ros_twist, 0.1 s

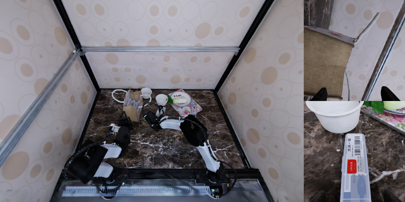R 419 -8 32, 76 -27 -60, -33 -95 1, 74. L 335 236 168, 99 12 -5, 2 29 96, 66. Camera -132 73 892, 64 -1 -77, -1 -100 1

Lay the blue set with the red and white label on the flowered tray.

right_twist: {linear: {x: 0.002, y: 0.005, z: -0.026}, angular: {x: 0.00, y: 0.00, z: 0.00}}
right_gripper: {position: 0.074}
left_twist: {linear: {x: 0.000, y: 0.000, z: 0.000}, angular: {x: 0.00, y: 0.00, z: 0.00}}
left_gripper: {position: 0.066}
